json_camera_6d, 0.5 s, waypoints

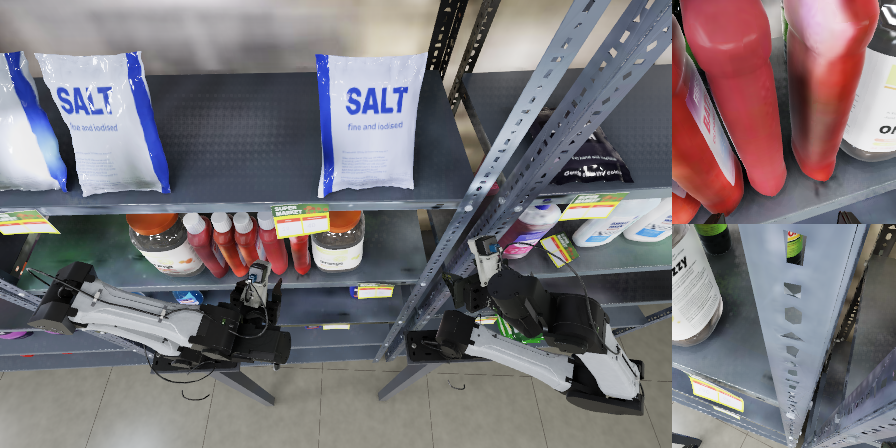R 269 98 758, -34 -36 87, 92 -32 23, 80. L -153 128 806, 20 -57 80, 97 24 -7, 52. Camera 1302, 2 -52 -86
{"right": {"position": [0.269, 0.098, 0.758], "rotation": [-0.194, -0.878, -0.437, 0.920, -0.318, 0.229], "gripper": 0.080}, "left": {"position": [-0.153, 0.128, 0.806], "rotation": [0.153, -0.788, -0.597, 0.967, 0.244, -0.073], "gripper": 0.052}}

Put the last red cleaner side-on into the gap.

{"done": true}
